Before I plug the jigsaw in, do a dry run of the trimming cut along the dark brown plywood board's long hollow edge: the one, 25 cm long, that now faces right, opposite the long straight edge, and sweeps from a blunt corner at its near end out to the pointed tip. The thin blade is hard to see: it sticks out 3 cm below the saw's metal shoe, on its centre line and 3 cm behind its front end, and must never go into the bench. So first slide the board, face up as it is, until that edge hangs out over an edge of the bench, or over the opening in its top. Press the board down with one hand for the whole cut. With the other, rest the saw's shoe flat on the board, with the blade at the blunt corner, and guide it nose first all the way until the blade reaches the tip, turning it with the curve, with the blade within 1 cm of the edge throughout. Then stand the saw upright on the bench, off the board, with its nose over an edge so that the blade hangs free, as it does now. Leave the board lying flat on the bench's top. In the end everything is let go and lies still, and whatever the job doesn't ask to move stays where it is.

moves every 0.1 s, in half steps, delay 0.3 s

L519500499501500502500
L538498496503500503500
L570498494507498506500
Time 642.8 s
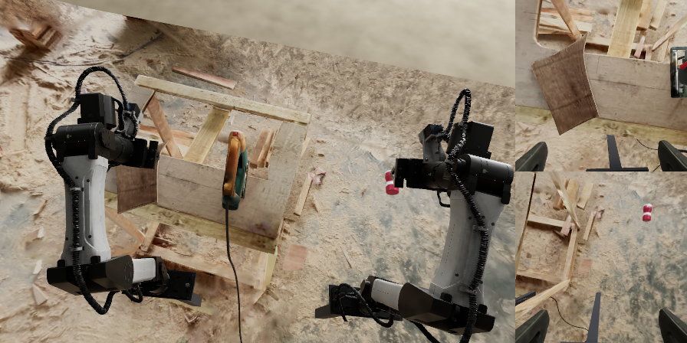C561 R602666341503588548600500494094 L426669355503591542599501489094

L587494490513494507500
L607486487518490511500
L613482488522486512500
L616482493524480512500
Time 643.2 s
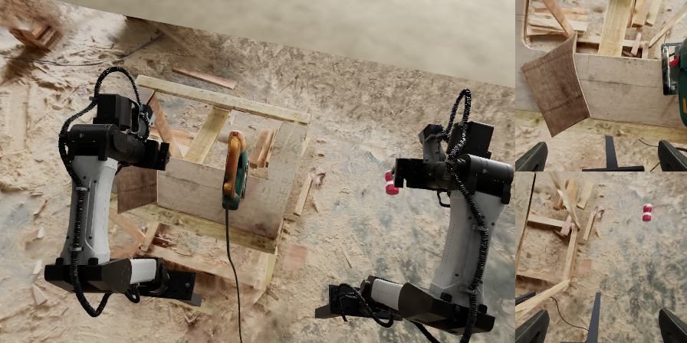C561 R602666341503588548600500494094 L435671355504591541599503484094

L613484496524476512500
L611484504524472512500
L610480506526472513500
L589480501524474512500
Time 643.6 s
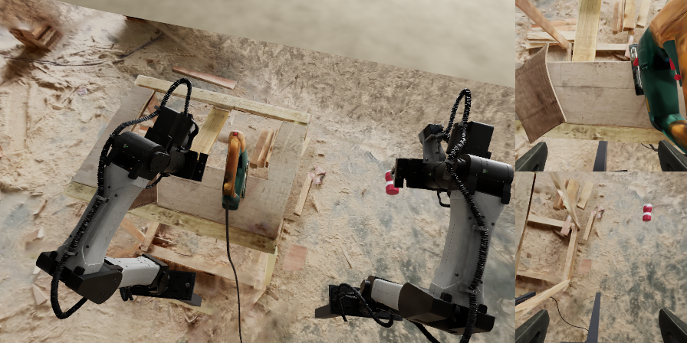C561 R602666341503588548600500494094 L458670350502588547597510477094

L571480498522476512500
L542482499518478511500
L525480498516482510500
L500484500512484509500
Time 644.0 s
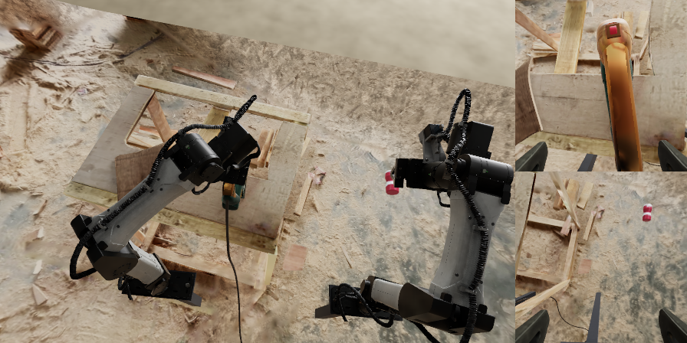C561 R602666341503588548600500494094 L482670350496584554597516482094

L488486499508488508500
L479488501506492508500
L482488499506494508500
L484488500504496507500
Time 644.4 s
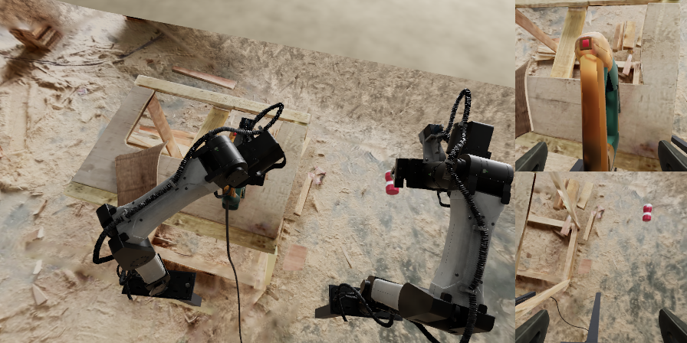C561 R602666341503588548600500494094 L489669350492581558598518488094

L484490500504496507500
L487490501504496507500
L492496500502498507500
hold
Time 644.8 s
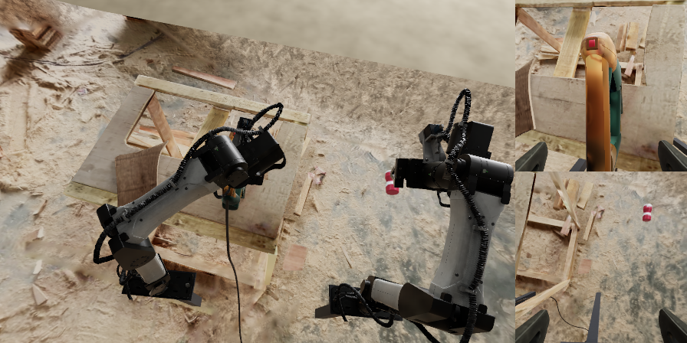C561 R602666341503588548600500494094 L488668350490581558598519490094

hold
hold
hold
hold
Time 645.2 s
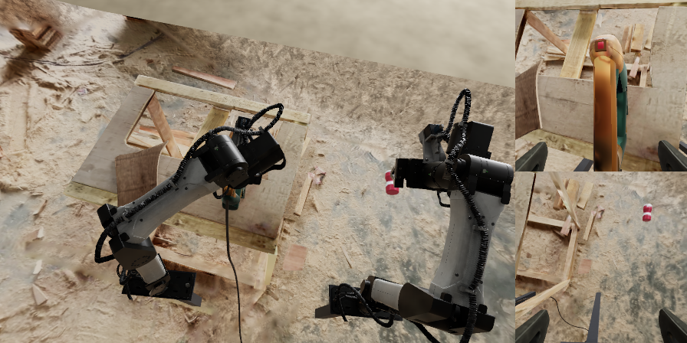C561 R602666341503588548600500494094 L487667350487579559597522492094

L502510507496500499500
L503520513493498502500
L501538527488496505500
L501552535484496506500
L496554538484496504500
L498552532483498502500
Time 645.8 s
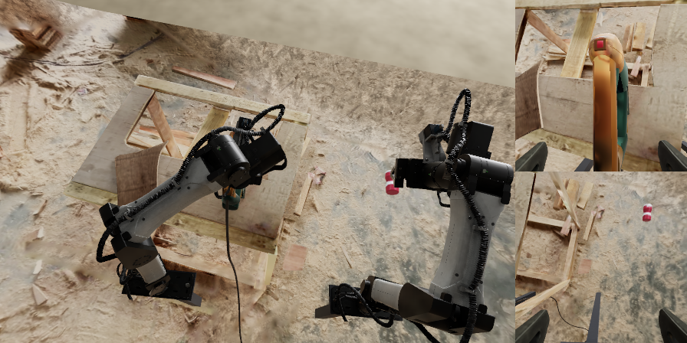C561 R602666341503588548600500494094 L487669350485580559597524492094

L502550525486502498500
L505550522486504498500
L506542516488504497500
L509536515491504496500
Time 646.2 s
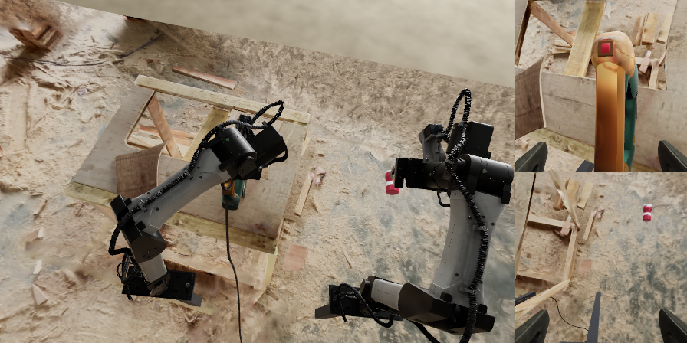C561 R602666341503588548600500494094 L485674356478581554596529495094

L507536514491504496500
L505538514491504496500
L503534513491502496500
L505534514491504496500
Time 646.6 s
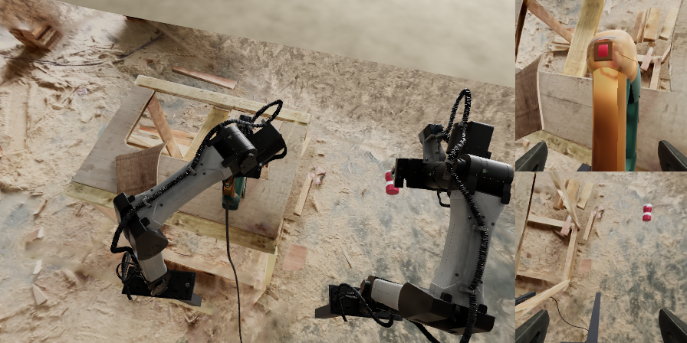C561 R602666341503588548600500494094 L485678358477582552595529495094

L505532514491504496500
L503534511491504496500
L504530507493504496500
L507526506493504496500
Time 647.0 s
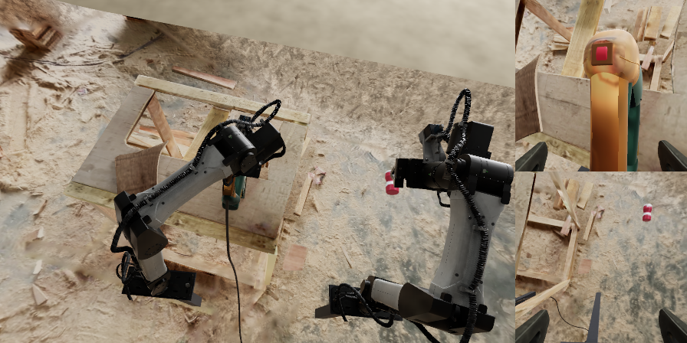C561 R602666341503588548600500494094 L484680359477583551595530495094

L507520504493504494500
L505518503493502494500
L505518503493502496500
L505518503493502496500
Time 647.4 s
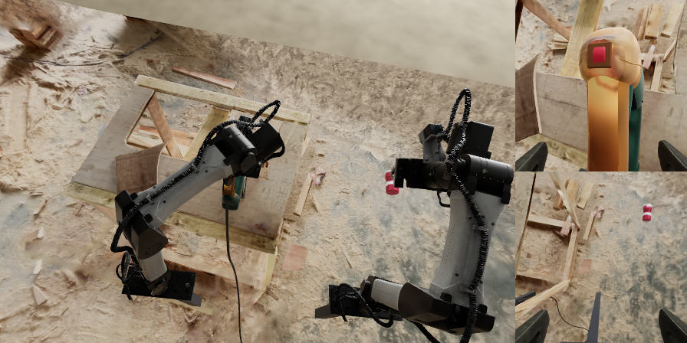C561 R602666341503588548600500494094 L484682360477583551595530494094

L503516503493502496500
L504514501495502497500
L504508501
L502504501
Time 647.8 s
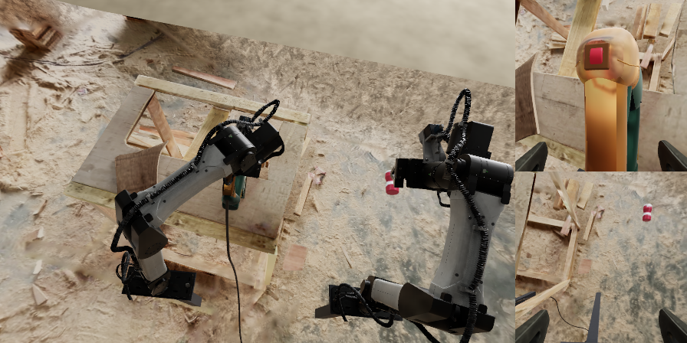C561 R602666341503588548600500494094 L485683360478584550596529494094

hold
hold
hold
hold
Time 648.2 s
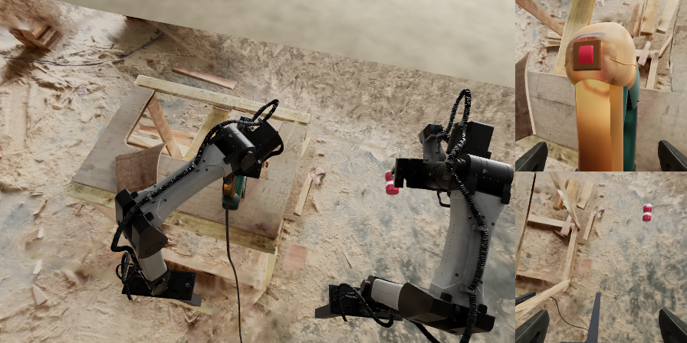C561 R602666341503588548600500494094 L485684361480585548596527492094

L498498499499500502460
L498498499499500502460
L498498499502500501460
L498498499502500501460
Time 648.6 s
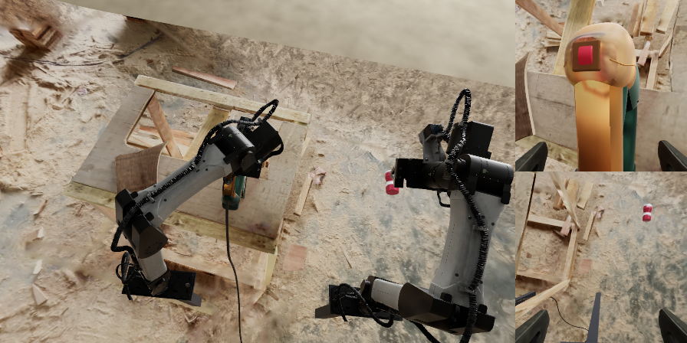C561 R602666341503588548600500494094 L485684361480585548596527492094

L498498499500500500460
L500498500500500500473
L500498500500500500473
L500498500500500500473
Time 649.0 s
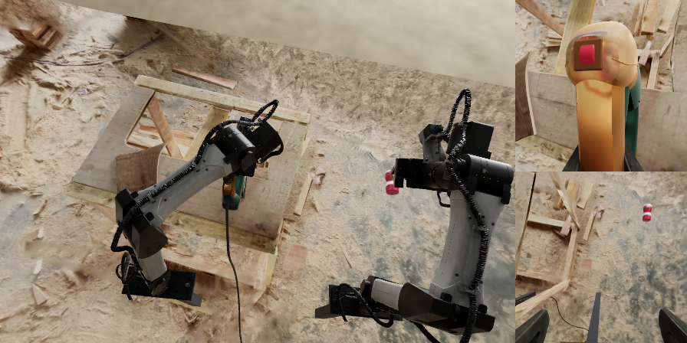C561 R602666341503588548600500494094 L485685361479585548596528492028

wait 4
L502488501502502501490
L501478502504504499490
L503464505504508499490
L506452508507512498490
L508436508509520496490
L506422508511528497490
L510404509514538493490
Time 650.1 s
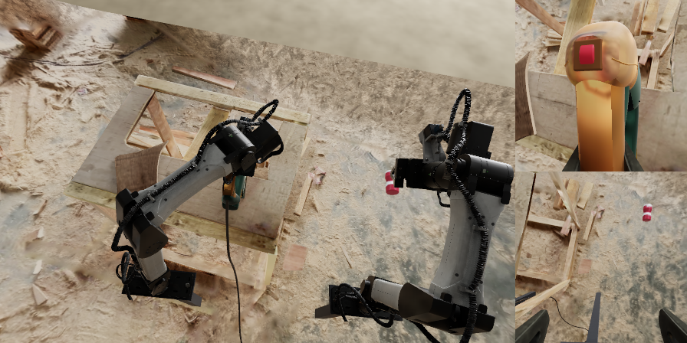C561 R602666341503588548600500494094 L485685361479586547596528492029

L514388510517546490490
L513380512522544487490
L515372514527540484490
L511376520534526482490
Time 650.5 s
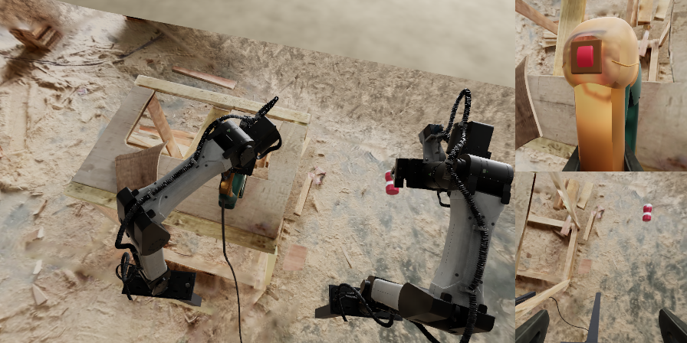C561 R602666341503588548600500494094 L485684361482588543593529479029

L508378523540514480490
L503382530544504481490
L500382533547500479490
L500382533547500479490
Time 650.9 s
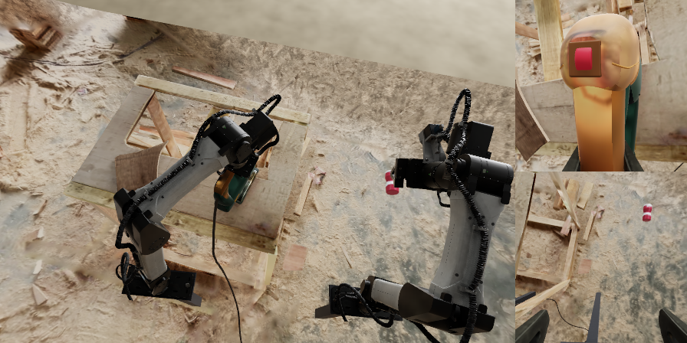C561 R602666341503588548600500494094 L487683358489592537587527459029

L500382533547500479490
L500382533545498479490
L498388532545494479490
L494398530540492480490
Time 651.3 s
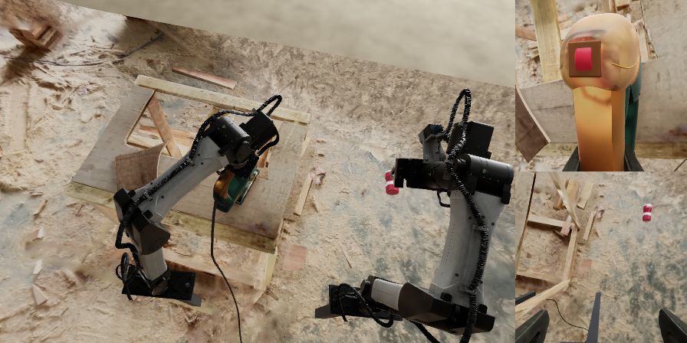C561 R602666341503588548600500494094 L487683358490592537586527457029

L488418524535492484490
L487436519530492489490
L494456517522494493490
L501474519516494494490
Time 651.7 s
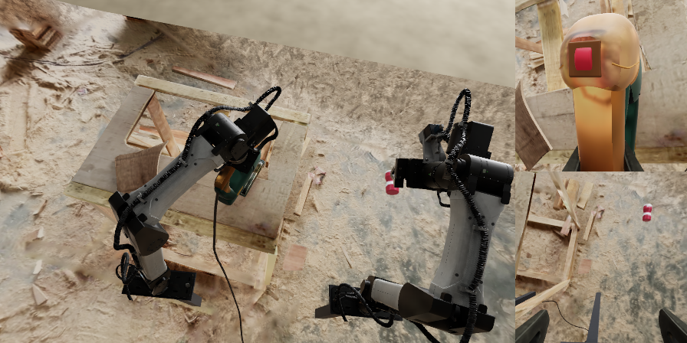C561 R602666341503588548600500494094 L488676360495590544587525458029

L509488521512496495490
L512496516507498496490
L515498514505498495490
L513500514503498495490
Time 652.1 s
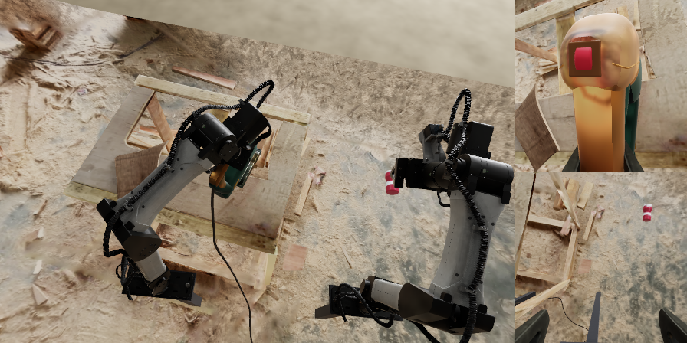C561 R602666341503588548600500494094 L485669360496586552588528462029

L510500511
L508502508
L507502506
L507502506
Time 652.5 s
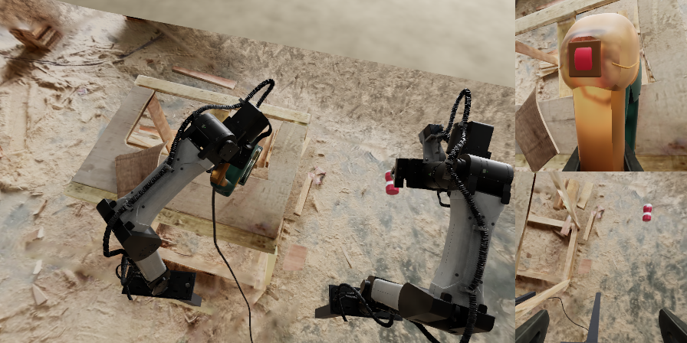C561 R602666341503588548600500494094 L486669361497585553589527462029

L507502506
L507502506
L507504506
L505506505
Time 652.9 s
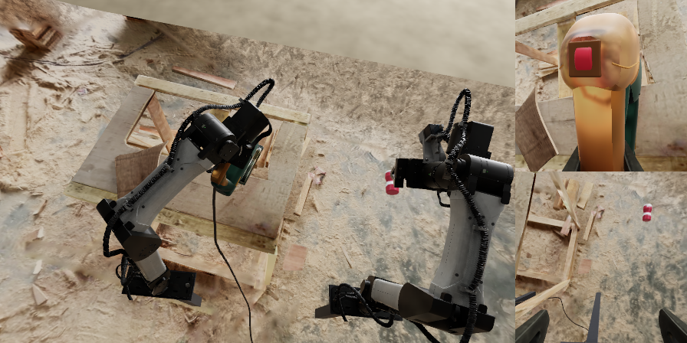C561 R602666341503588548600500494094 L486668362497584553589527463029

L505506505
L505506505
L507506506
L507506506
L516506496499510502490
L522504485498518501490
L537504468498532501490
